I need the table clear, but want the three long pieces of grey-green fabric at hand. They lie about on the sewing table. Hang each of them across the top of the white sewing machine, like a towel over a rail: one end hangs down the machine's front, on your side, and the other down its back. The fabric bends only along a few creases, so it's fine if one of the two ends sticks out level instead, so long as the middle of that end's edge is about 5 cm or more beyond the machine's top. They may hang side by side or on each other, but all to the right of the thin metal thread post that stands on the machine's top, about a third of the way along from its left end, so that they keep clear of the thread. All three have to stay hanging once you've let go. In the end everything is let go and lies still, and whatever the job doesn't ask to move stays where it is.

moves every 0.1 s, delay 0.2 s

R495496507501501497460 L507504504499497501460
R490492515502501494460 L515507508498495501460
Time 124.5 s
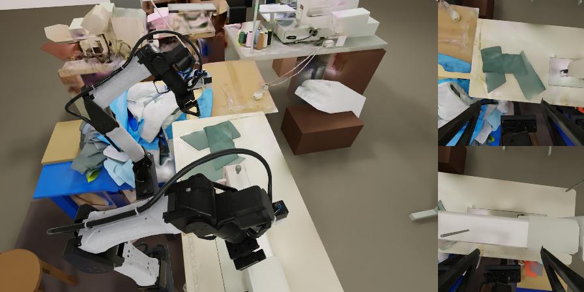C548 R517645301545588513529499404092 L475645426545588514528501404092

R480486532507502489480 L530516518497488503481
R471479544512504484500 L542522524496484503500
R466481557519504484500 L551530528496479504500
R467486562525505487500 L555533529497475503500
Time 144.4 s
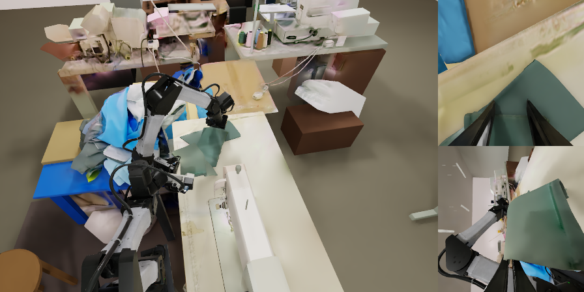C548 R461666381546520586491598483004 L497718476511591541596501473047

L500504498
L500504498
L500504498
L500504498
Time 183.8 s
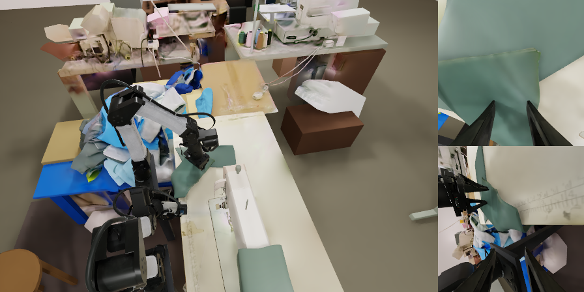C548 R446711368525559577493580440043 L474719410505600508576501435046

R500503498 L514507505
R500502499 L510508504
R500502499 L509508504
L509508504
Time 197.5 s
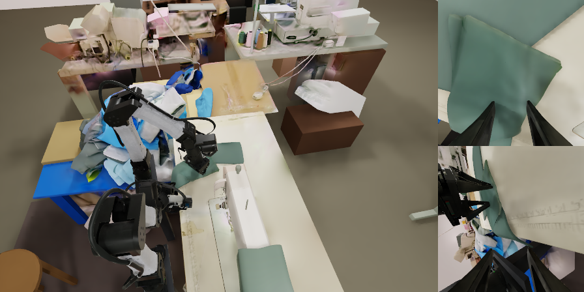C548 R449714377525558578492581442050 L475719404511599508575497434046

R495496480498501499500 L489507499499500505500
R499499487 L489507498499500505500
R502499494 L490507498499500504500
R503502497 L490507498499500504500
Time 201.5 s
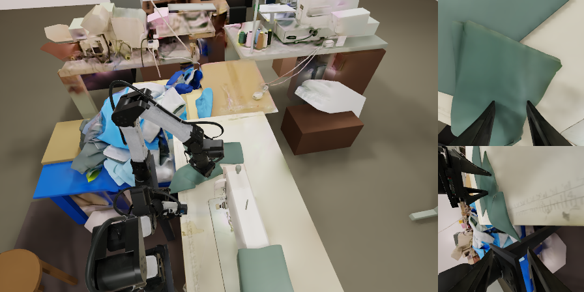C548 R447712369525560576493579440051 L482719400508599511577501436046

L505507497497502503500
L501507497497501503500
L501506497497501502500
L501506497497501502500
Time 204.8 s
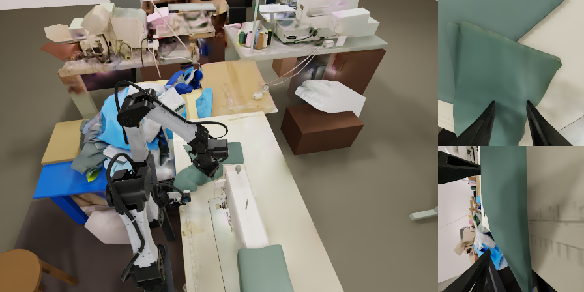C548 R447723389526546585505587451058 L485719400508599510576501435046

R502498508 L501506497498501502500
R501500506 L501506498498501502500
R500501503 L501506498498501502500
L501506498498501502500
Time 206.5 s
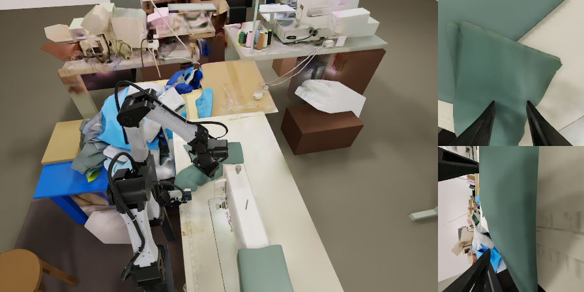C548 R448724390526547584506586450049 L485719400508599510576501435046

R503486499502503506480 L501487500499504501500
R504491497501504507491 L507475502499507499500
R504490499502504508491 L513464504500509497500
R505489501503504507491 L537460512499513491513
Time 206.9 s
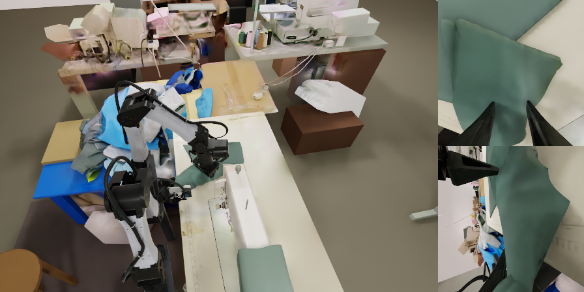C548 R448718392525545586503588453010 L484719400506599509575502434046

R505488503503504506491 L557460518498517485513
R505481504505504505491 L569468528499523484506
R506473505507505505491 L570480532499527486500
R508463506509507505491 L571486538501530486500
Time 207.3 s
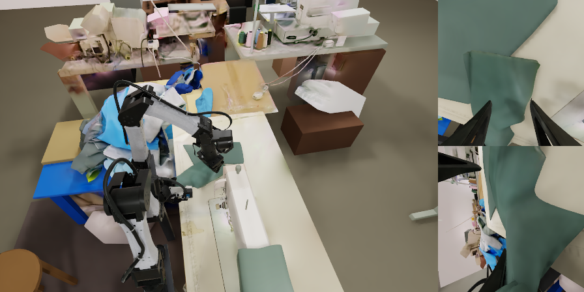C548 R449717392526547584497588452010 L494710405512599508566498425058

R510456508511508505491 L571485542503531484500
R511455508511508504491 L568483546506532483500
R511459507511508504491 L565483549507532483500
R508471505508507503491 L555483547508529485500
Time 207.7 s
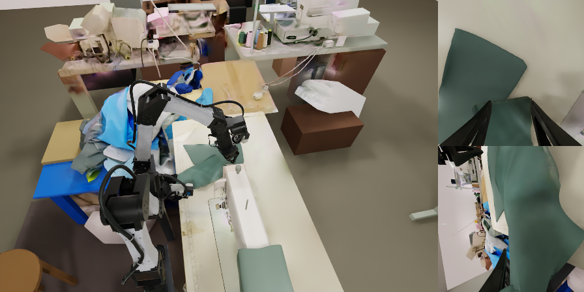C548 R451709393528544585491590457010 L514710420526596506545493411058

R506480503506505502491 L548483543509526486500
R505485501505504501491 L537483533508522488500
R504486501505503501491 L531482525507518489500
R504486501505503501491 L523483515505512491500
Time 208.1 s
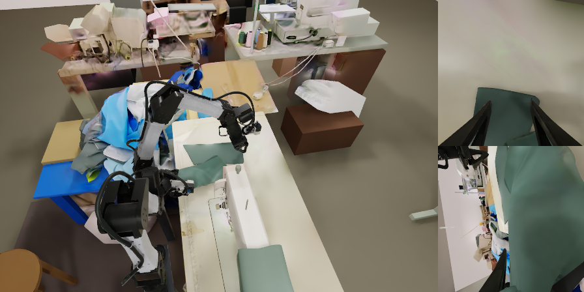C548 R453705394530542586489591459010 L527710434536593506523497403058

R504486501505503501491 L519483509503508493500
R503488501504503501491 L516482505501505494500
R502492501503502501491 L515482505501503494500
R500496501 L513483504500502494500
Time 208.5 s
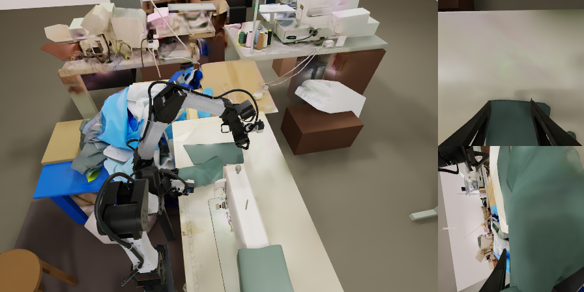C548 R453702394532540586487592462010 L530710437539592505514500401058

L512484504500502495500
L509487504500502495500
R499499501 L505492502
R499499501 L501497501
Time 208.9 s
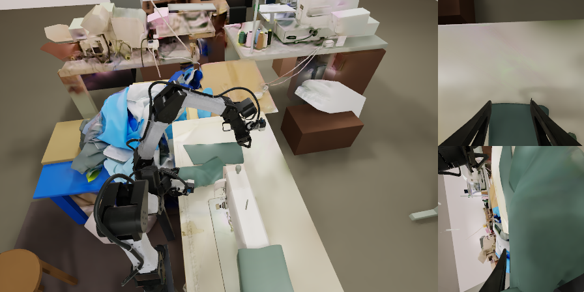C548 R454702394533539586486592463010 L532707438542590505513500401058

L502497500
L501497500
L501497501
L501497501
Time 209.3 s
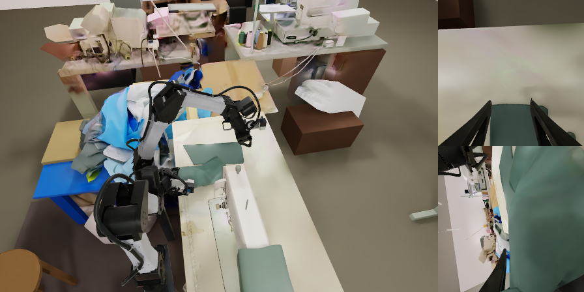C548 R454702394533539586486592464010 L533707438543590504512499401058

L501497501
L501498501
L500498501
L500498500
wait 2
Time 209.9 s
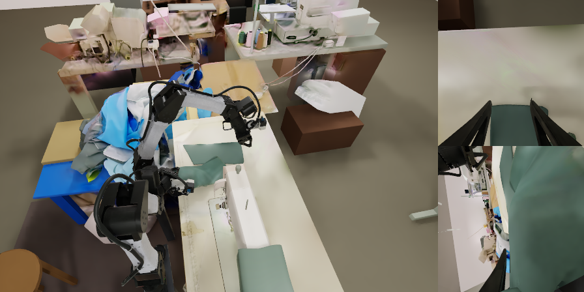C548 R454701394533539586486592464010 L533707438544590504512499401058

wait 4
L499505496
L498511492
L494522485500501502500
L489533479499501504500
L490532479499501504500
L490529481499501504500
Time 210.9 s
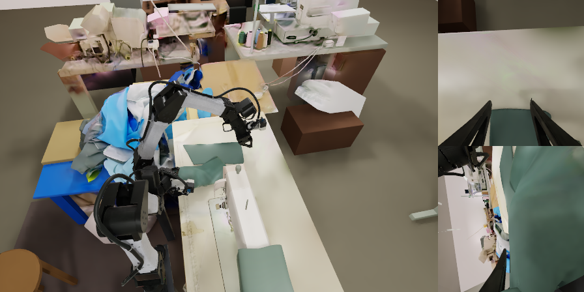C548 R454701394533539586486592464010 L534709438547588505511500401058

L491525487499500504500
L491525490499500504500
L492525492499500504500
L491527492499500505500
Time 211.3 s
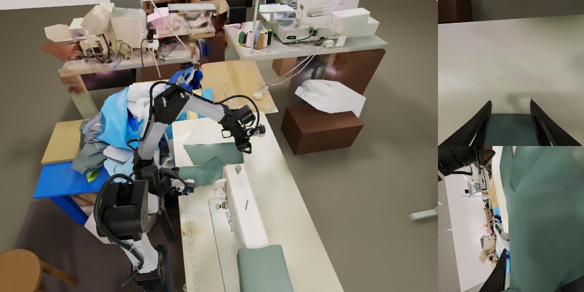C548 R454701394533539586486592464010 L534714434548588504509500400058

L490526492499500506500
L490525492499499507500
L490524492499499507500
L490524492499500506500
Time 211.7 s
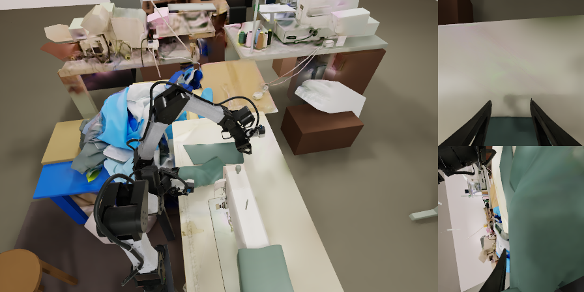C548 R454701394533539586486592464010 L534715434549587505509500400058

L490524493499500506500
L489524493498500507500
L491520494499500506500
L493513496499499504500
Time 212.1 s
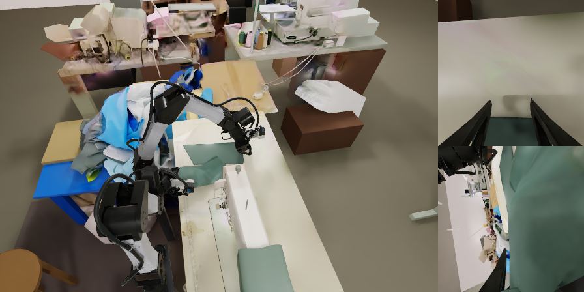C548 R454701394533539586486592464010 L533718433548588504509499400058

L495507498
L495507498
L495507498
L495507498
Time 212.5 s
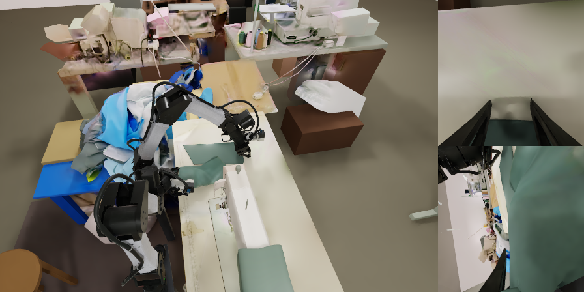C548 R454701394533539586486592464010 L533719433546589505510500400058

L495507498
L495507498
L496507498
L496506499
L496506499
L496506499
L496506499
L496506499
L496506499
L496506499
L496506499
L496506499
L492504499
L489501498
L485500498
L481498498
L479498498499501503500
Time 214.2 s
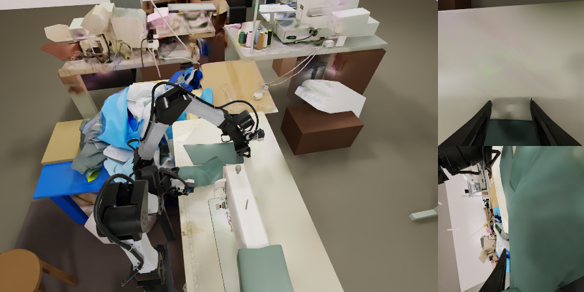C548 R454701394533539586486592464010 L532719432547588505510500401058

L479498499499502503500
L480498499500502503500
L480498500500502503500
L480498501499502503500
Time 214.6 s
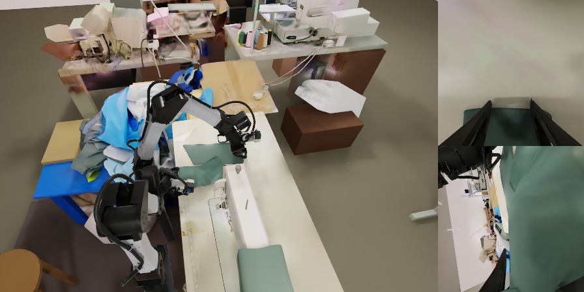C548 R454701394533539586486592464010 L528719431545589504509500400058

L479498502499502502500
L479498503499502502500
L479498503499502502500
L479498503500502503500
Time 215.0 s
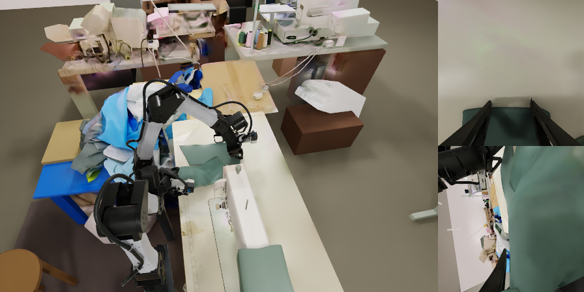C548 R454701394533539586486592464010 L522719430543590503507500400058

L478498504500502503500
L479498504
L479498504
L479498504500501502500
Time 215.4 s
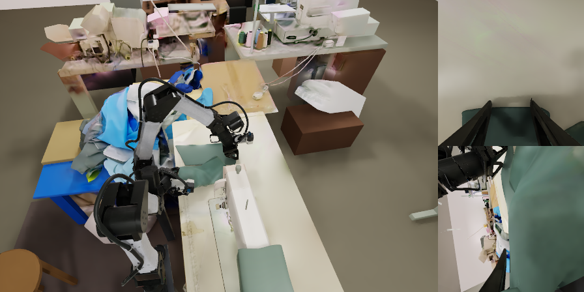C548 R454701394533539586486592464010 L517719429542591502505500400058

L478498505500501503500
L478498505500501503500
L478498505
L478498505500502502500
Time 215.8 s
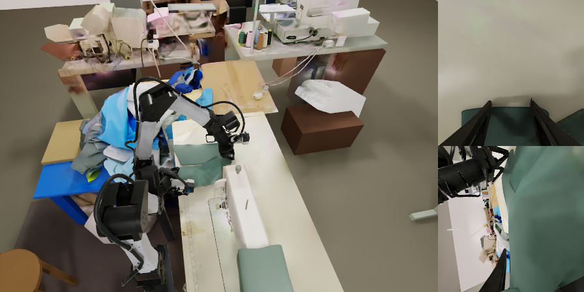C548 R454701394533539586486592464010 L512719429540592502504500400058

L479498504500502503500
L479498504500502503500
L479498504
L479497504
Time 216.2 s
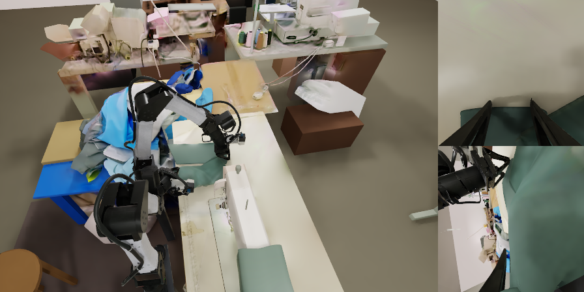C548 R454701394533539586486592464010 L508719428538592501503500400058

L479496504500501502500
L488490505
L496484505
L502472505
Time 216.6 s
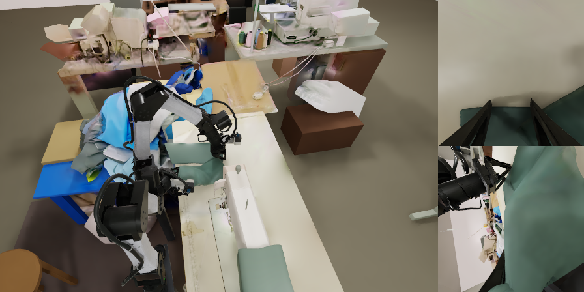C548 R454701395532538587486592465010 L503719428536593500503499400058

R500502498 L507459507502502498500
R500502498 L503445519503501495500
R500502498 L500431531504500491500
R501502498 L488435547501496489500
